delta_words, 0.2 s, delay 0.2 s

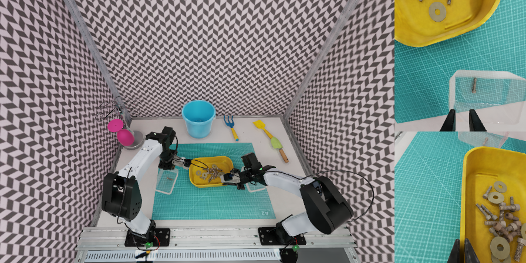R 128 820 313, -79 62 -3, -15 -15 98, 7. L -138 759 379, 14 99 1, -24 4 -97, 16. Camera 882, -1 78 63, 100 2 0

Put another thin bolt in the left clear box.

R right 0 tipaway 0 close 5 L right 56 up 1 away 12 tipnear 2 ccw 3 tipleft 1 close 1
